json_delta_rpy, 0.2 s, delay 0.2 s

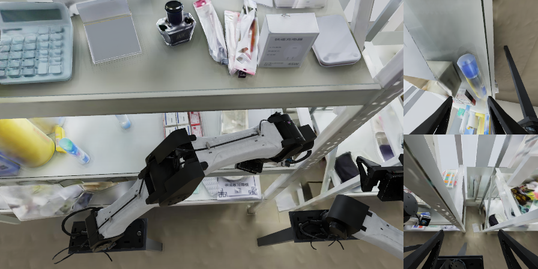R 109 -356 238, 84 -1 -54, 0 -100 2, 95. L 207 -73 72, 34 26 -90, -92 29 -27, 62. Camera -66 55 763, 44 -2 -90, -5 -100 0

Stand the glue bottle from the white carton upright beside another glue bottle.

{"left": {"position": {"x": 2.1, "y": 2.2, "z": -16.2}, "rotation": {"roll": 0.1, "pitch": 0.1, "yaw": 0.1}, "grip": 0.65}}
